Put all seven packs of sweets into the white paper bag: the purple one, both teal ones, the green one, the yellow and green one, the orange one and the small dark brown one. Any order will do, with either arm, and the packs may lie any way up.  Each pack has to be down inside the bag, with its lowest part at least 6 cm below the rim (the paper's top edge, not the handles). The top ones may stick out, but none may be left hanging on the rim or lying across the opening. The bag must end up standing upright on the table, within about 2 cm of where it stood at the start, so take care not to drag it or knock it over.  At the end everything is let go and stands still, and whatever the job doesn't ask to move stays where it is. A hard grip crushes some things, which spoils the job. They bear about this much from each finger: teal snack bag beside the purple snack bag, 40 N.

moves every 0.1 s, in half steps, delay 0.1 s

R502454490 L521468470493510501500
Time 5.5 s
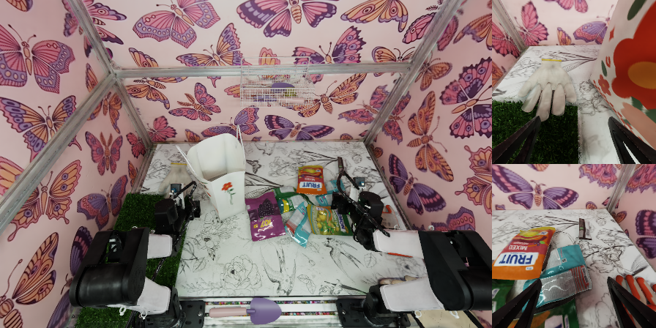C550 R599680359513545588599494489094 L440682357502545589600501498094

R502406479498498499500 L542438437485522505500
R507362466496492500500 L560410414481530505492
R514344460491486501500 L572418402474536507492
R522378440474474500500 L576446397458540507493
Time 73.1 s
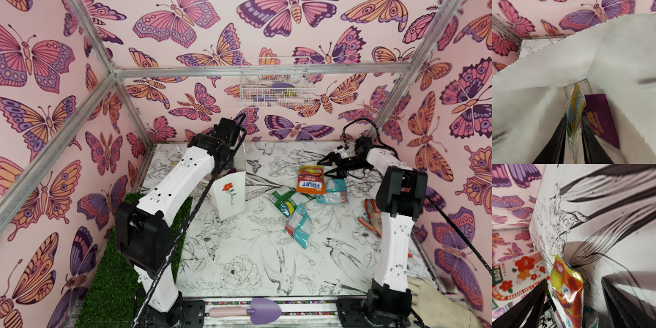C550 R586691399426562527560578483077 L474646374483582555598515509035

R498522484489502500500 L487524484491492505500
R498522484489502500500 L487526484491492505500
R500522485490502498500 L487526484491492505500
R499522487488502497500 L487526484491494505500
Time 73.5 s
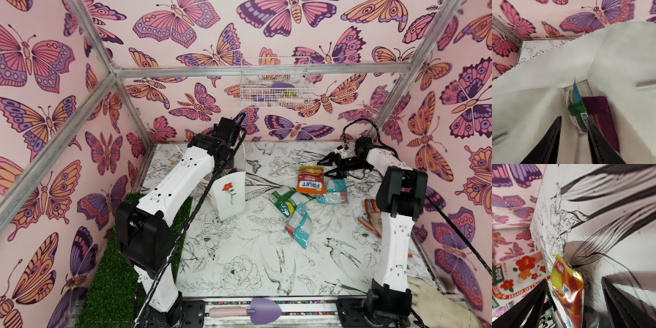C550 R586691399426561527559579483077 L474645374483582555598515509036

R501524487489502496500 L488526482491494505500
R501522487489502496500 L488526482491494505500
R501522487489502496500 L488526482491494505500
R501522487489502496500 L488526482491494505500
R499522487489502496500 L488526482491494505500
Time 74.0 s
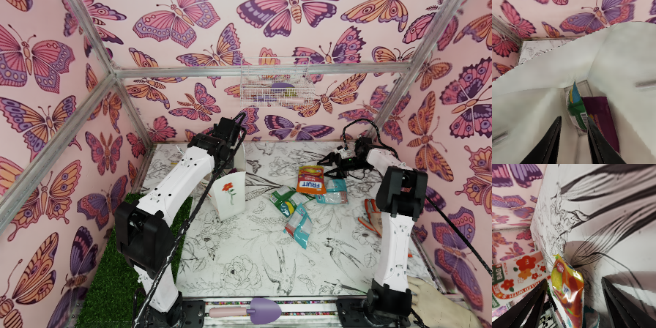C550 R586691399425561527558579483077 L474646374482581555598515509036

R499522487489502496500 L489524485492494503500
R501522487489502496500 L492516488495496502500
R501524487489502496500 L494508489495496502500
R501522487489502496500 L495506491
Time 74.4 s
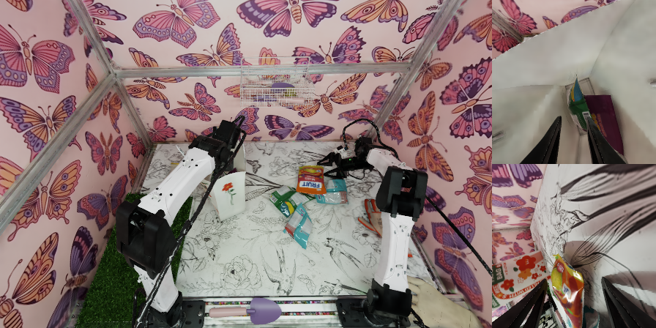C550 R586691399425561527558579483077 L473648373480582553598516511036

R501522487489502496500 L497504492
R501524487489502496500 L497504492
R499522487489502496500 L497504492
R501522487489502496500 L499504493
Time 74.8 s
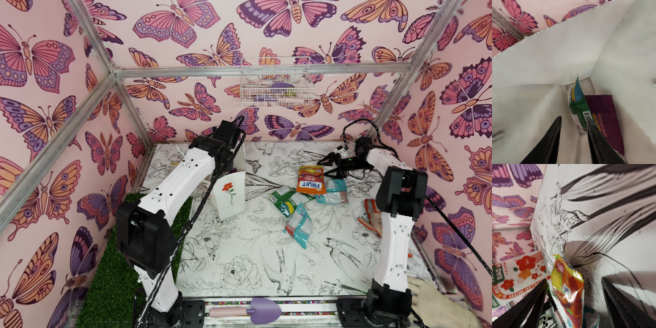C550 R586691399425561527558579483077 L472648373480582553598516512036

R501524487489502496500 L499504493
R501524487489502496500 L499504493
R501522487489502496500 L499504493
R501522487489502496500 L499504493
R501522487489502496500 L498504495
R501522487489502496500
R501522487489502496500
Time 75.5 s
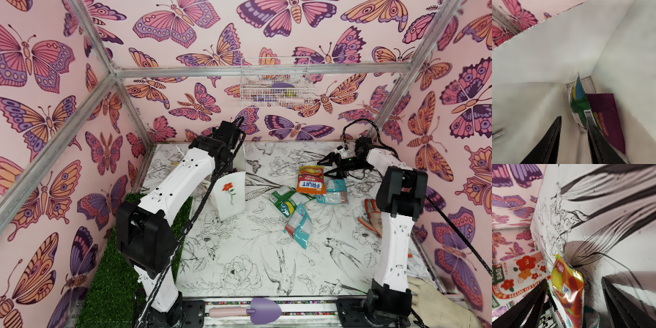C550 R586691399425561527558579483077 L472648372479583552598517512036

R499522487489502496500
R501522487489502496500
R484506485489502496500
R465488484489502496500
R453488488489502496500
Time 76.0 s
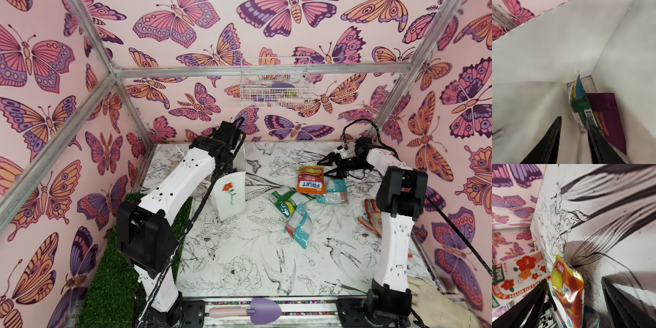C550 R586691398425561527558579483077 L472649372479583551598517512036

R449490497491500496500
R459488505495502496500
R477490508497504497500
R487488512500506496500
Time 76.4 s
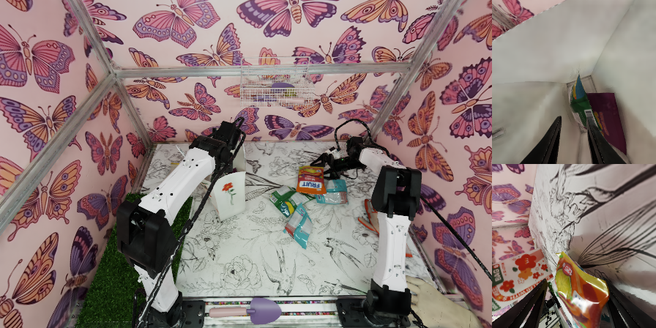C550 R578691397425562522559578480077 L472649372479583551598518512036

R490488513501506496500
R485490516502504494500
R481490516504504495500
R481488516504502495495
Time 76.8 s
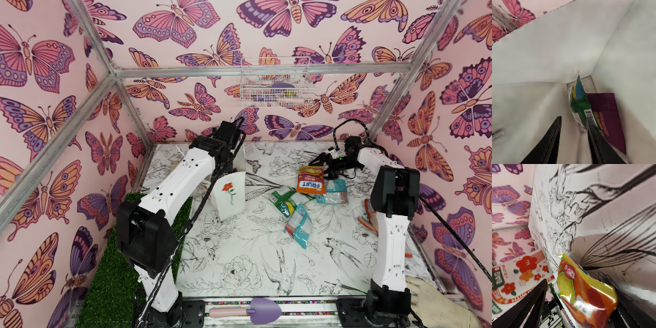C550 R576691397425562522558578478077 L472649372479583551598517512036

R485488516504502495495
R492488514503504497491
R499484514504504500491
R503484514506504500491
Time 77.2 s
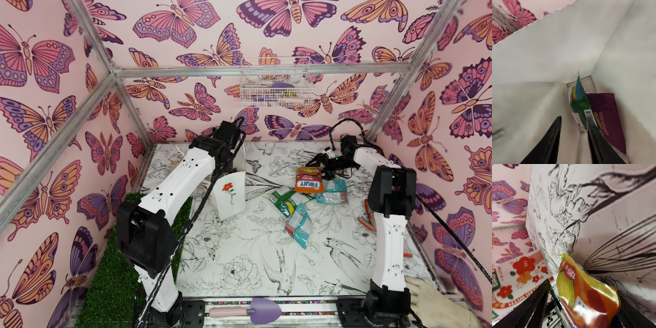C550 R573691397426564521560576477068 L472649372479583551598517512036

R503484514506504500491
R502482516506504500491
R504480517508504501491
R503478519508502501491
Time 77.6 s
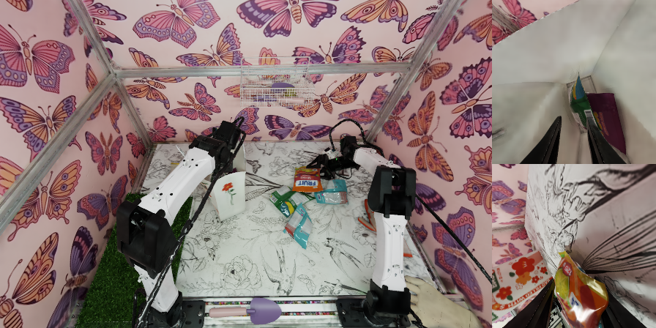C550 R573692397427565521560576476054 L472649372479583551598517512036

R501478518508502501491
R501478518508502501491
R501478518508502501491
R501478518508502501491
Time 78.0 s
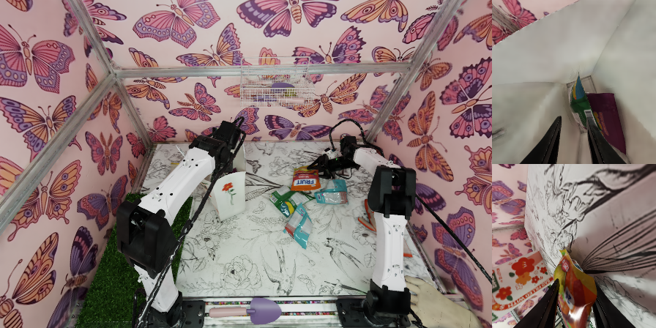C550 R573692397427565521561576476041 L472649372479583551598517512036

R501478518508502501491
R501478518508502501491
R501478518508502501491
R502480516508502501491
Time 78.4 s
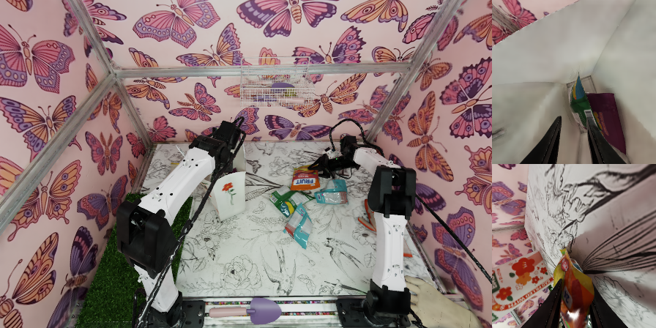C550 R573692397427565521561576476033 L472649372479583551598517512036

R502484512506502502491
R501488507504500501495
R500488504504500501495
R500488504504500501495
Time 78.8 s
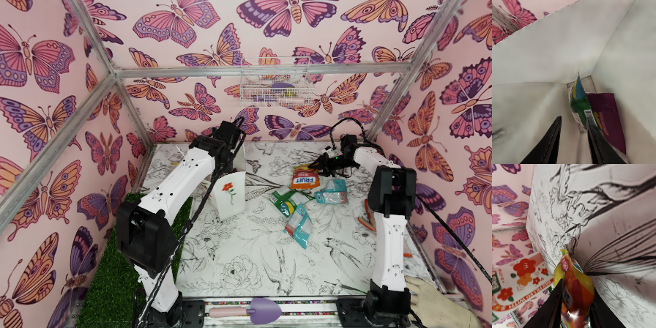C550 R573691399427565523560576477031 L472649372479583551598517512036

R501490503504500501506
R501490503
R501490503
R501490503
R501490503
R499490502
R499490502
R499490502
R501490503
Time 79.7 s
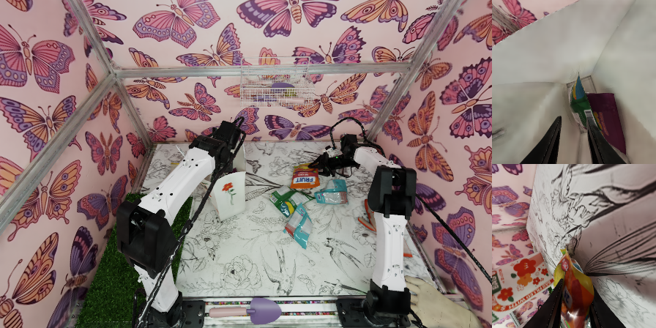C550 R573691399427564523561576478031 L472649372479583551598517512036

R500490500
R500492500
R500492500
R500492500
R500492500
R500492500
R500492500
R500492500
R500492500
R500492500
R500492500
R500492500
R501492498
R500492500
R500492500
R500474500 L506478502500504500500
R500456500 L511454504
R495428491497500501500 L513444505500506500500
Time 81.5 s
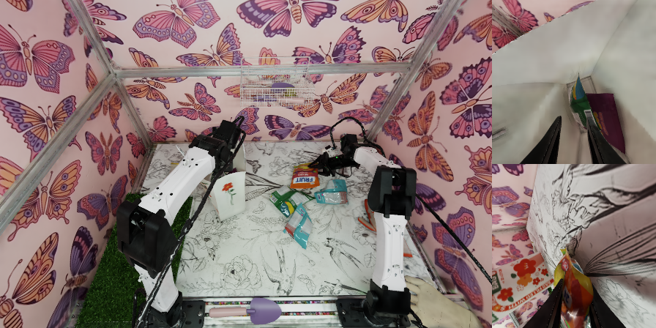C550 R573690399427565523561576477031 L473645373479583553598517512036

R489404485494500500500 L510452497497508501500
R483386478493500497500 L507468488492508503500
R483394478494498498500 L506488485490508504500
R473376461490498494500 L511472478491514505500
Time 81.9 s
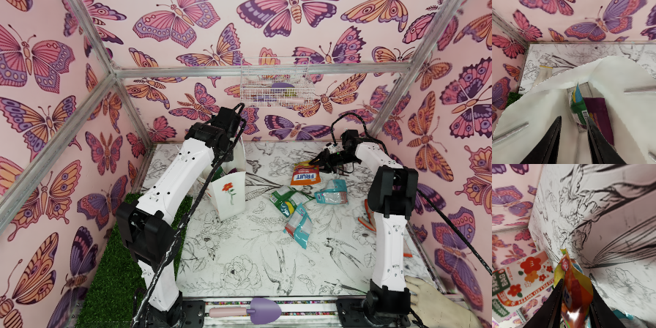C550 R572681398427565520561575475031 L473636375481581555598515512036

R467364444484498491500 L514456471492518503500
R458378427478498489500 L522442457499524504500
R452396416478498491500 L527444444500528504500
R450418409476500490500 L529452432500530506500
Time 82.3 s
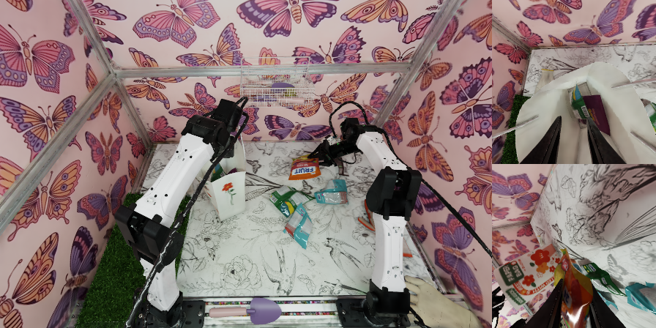C550 R566668393429568515563572472031 L475629372482580557598517506036

R468448429480502492500 L519456441500524504500
R469472427480502492500 L515464435505526504500
R468490425478502489500 L516476427508528507500
R459494415478502489500 L522480418512532509500
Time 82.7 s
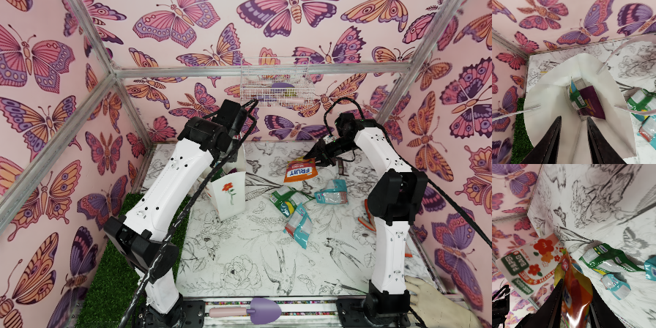C550 R559660383430571507565568466031 L479624364487580559598520495036

R465484436488500491500 L525472443514526503500
R464478440492500493500 L522476451518526503507
R463480442492502493500 L520490450520526504508
R458490427487502490500 L521504437519528507500
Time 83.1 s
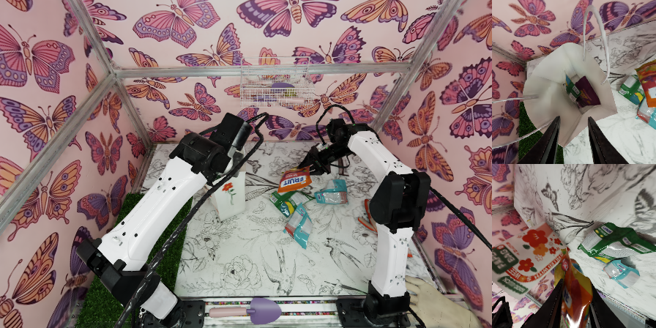C550 R552661372433574499568562461031 L483622352494577564596523482041

R465490441490502492500 L521492452518524503500
R464490440490502494500 L521488459523524503506
R466490439488502493500 L520498456523524503506
R460494428487502490500 L520510444522528504500
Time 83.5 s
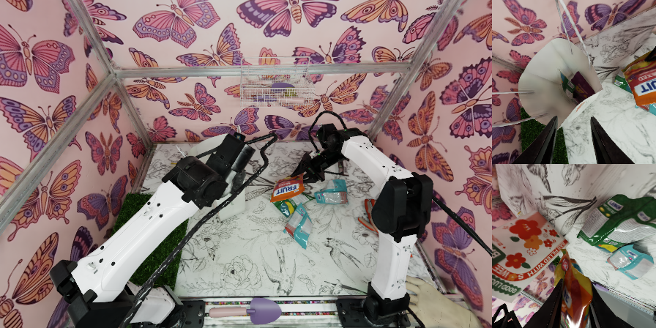C550 R544661361435576492570556456031 L486624341500572569591529470049

R467490442490502492500 L522502457521522502500
R464490438490502492500 L518500460521522502506
R464490438488502493500 L519506458523522503506
R460496428484502491500 L522518444522526504500
